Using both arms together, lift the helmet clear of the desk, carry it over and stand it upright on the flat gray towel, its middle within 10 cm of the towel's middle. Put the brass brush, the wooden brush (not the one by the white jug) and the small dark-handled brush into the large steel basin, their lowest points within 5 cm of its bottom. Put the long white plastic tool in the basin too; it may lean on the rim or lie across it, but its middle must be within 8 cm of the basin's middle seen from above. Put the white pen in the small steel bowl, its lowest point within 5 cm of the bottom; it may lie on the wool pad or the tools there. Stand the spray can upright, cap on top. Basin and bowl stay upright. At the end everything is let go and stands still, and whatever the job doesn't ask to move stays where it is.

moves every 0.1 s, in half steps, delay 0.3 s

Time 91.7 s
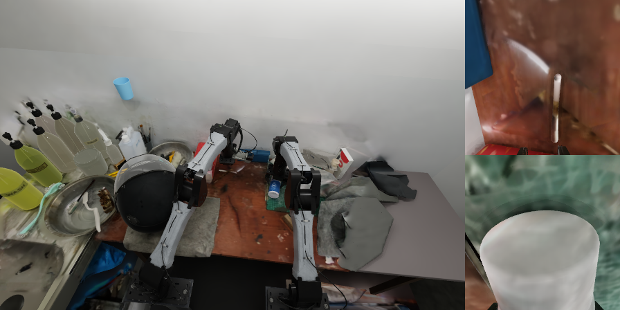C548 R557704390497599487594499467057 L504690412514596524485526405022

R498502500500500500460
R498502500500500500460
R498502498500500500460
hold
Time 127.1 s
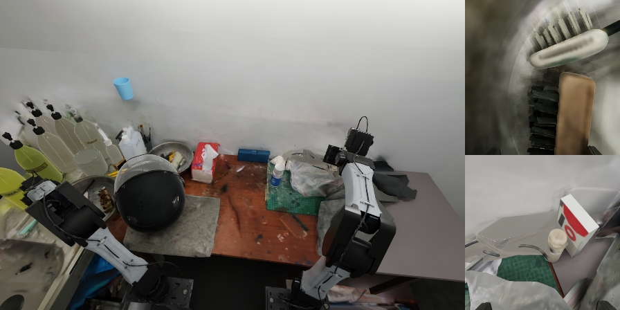C548 R612649388533563571591499459072 L346699343478597511573509568060

hold
L502504502
L502504500
L502504500
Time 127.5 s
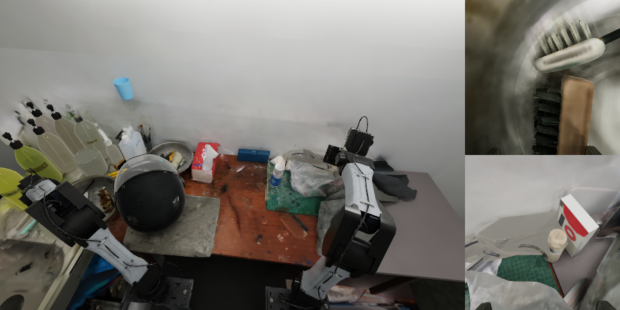C548 R612649388533563571591499459072 L345698343476596512573510568060

L502504500
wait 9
L510478499
L517452496
L516414498
L503376506503500506500
L495372511505500509500
L495386511505500509500
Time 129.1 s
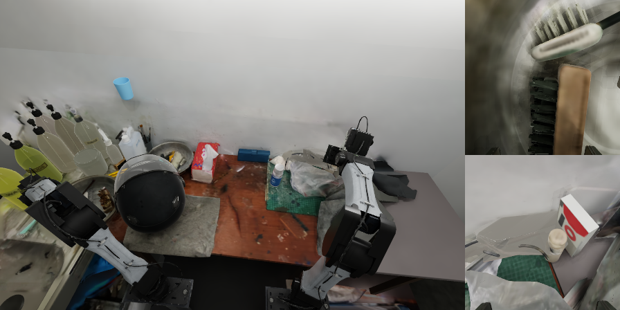C548 R612649388533563571591499459072 L348695341480598509573508568060

L499434510
L503470508
L507492505
L507494505
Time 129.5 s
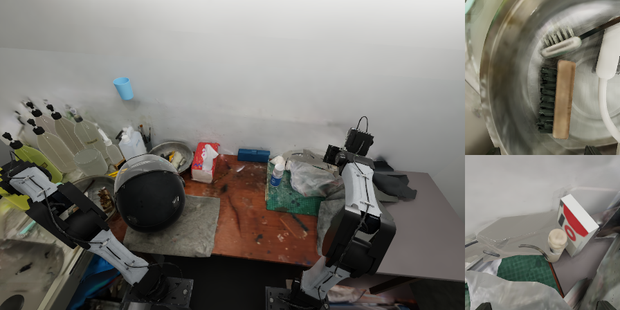C548 R612649388533563571591499459072 L346676343476596512573510568060

L507494505
L507494505
L503494504
L502494502
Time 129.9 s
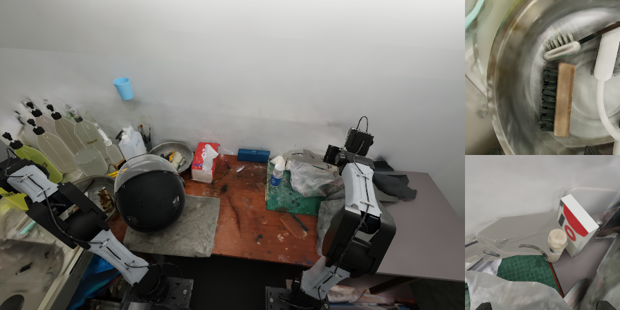C548 R612649388533563571591499459072 L346676343476596512572510568060

L501496504
L502498502
L502498502
hold
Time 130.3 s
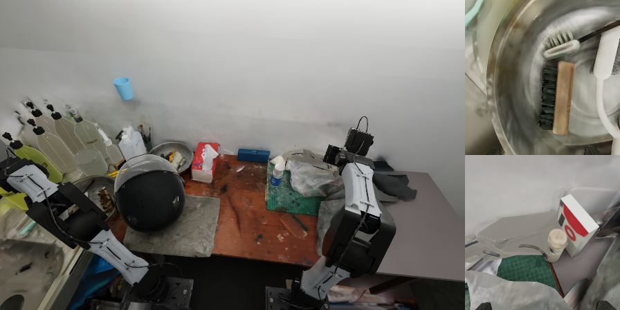C548 R612649388533563571591499459072 L347675342477597511572509569060

hold
hold
hold
hold
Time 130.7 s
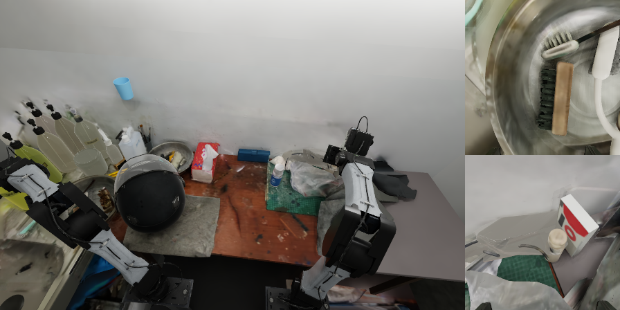C548 R612649388533563571591499459072 L347675343477597511572509569060

hold
hold
hold
hold
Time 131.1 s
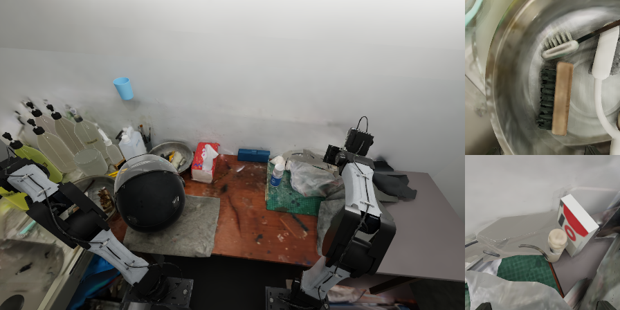C548 R612649388533563571591499459072 L347675343476596512572509569060

hold
hold
hold
hold
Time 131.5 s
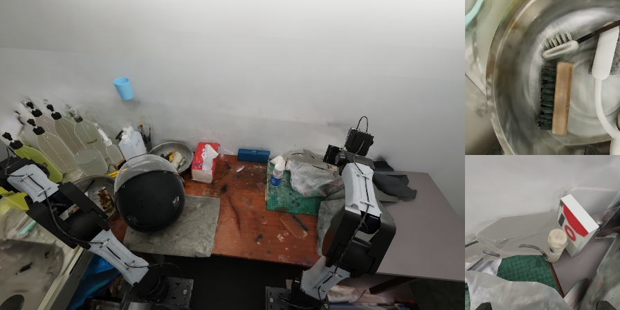C548 R612649388533563571591499459072 L347675343476596512572509569060

done
